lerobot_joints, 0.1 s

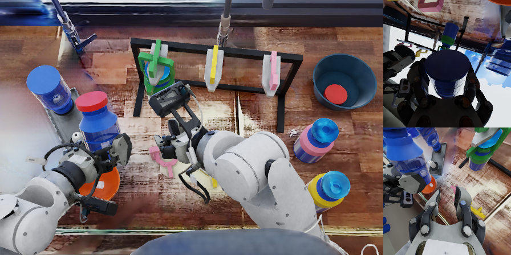R joints -48 -88 56 -112 -59 18 87, 436 76 199, 45 62 -64, 62 -74 -27, 34. L joints 28 -7 -17 -135 167 -27 5, 432 193 185, 77 -42 -48, 29 90 -33, 85. Camera 166 20 893, 38 0 -92, 0 -100 0
{"right_j1.pos": -48.2, "right_j2.pos": -87.8, "right_j3.pos": 56.2, "right_j4.pos": -111.7, "right_j5.pos": -58.7, "right_j6.pos": 17.7, "right_j7.pos": 87.1, "right_grip.pos": 28, "left_j1.pos": 27.8, "left_j2.pos": -6.7, "left_j3.pos": -17.0, "left_j4.pos": -135.0, "left_j5.pos": 167.5, "left_j6.pos": -27.2, "left_j7.pos": 5.0, "left_grip.pos": 70}

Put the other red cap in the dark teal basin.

{"right_j1.pos": -38.6, "right_j2.pos": -86.8, "right_j3.pos": 55.4, "right_j4.pos": -104.7, "right_j5.pos": -47.7, "right_j6.pos": 18.9, "right_j7.pos": 87.6, "right_grip.pos": 29, "left_j1.pos": 27.8, "left_j2.pos": -6.5, "left_j3.pos": -16.8, "left_j4.pos": -135.0, "left_j5.pos": 167.5, "left_j6.pos": -27.0, "left_j7.pos": 4.9, "left_grip.pos": 62}
